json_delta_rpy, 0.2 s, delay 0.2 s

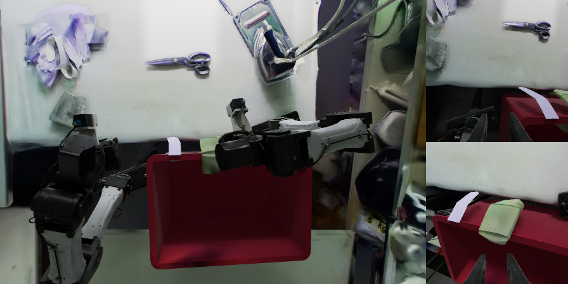R 47 -87 307, 7 30 -95, -25 -92 -31, 26. L 159 209 309, 35 -22 -91, -23 -96 15, 26. Camera 149 -20 1017, -12 -4 -99, -34 -94 8

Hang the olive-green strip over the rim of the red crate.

{"right": {"position": {"x": 0.5, "y": -0.5, "z": 0.1}, "rotation": {"roll": -0.1, "pitch": 0.1, "yaw": 0.0}}}
